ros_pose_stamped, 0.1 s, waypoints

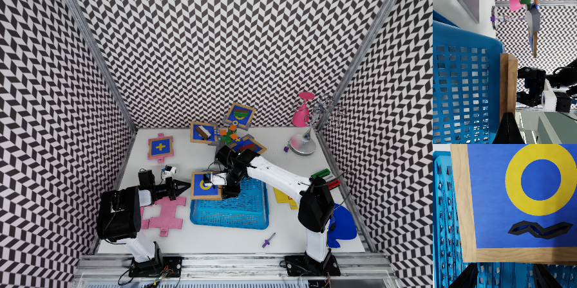R 266 27 123, -2 28 -96, 100 0 -2, 60. L 293 190 116, 22 -97 -4, 2 -3 100, 0. Camera -107 58 905, 63 1 -78, -1 -100 -1
right_pose: {position: {x: 0.2661, y: 0.0266, z: 0.1228}, orientation: {x: -0.701, y: -0.699, z: -0.094, w: 0.108}}
right_gripper: {position: 0.0600}
left_pose: {position: {x: 0.2928, y: 0.1904, z: 0.1165}, orientation: {x: 0.714, y: 0.086, z: 0.073, w: 0.691}}
left_gripper: {position: 0.0000}

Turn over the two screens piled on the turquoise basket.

right_pose: {position: {x: 0.2741, y: 0.0356, z: 0.1218}, orientation: {x: -0.702, y: -0.695, z: -0.107, w: 0.109}}
right_gripper: {position: 0.0599}
left_pose: {position: {x: 0.2928, y: 0.1903, z: 0.1164}, orientation: {x: 0.715, y: 0.088, z: 0.074, w: 0.689}}
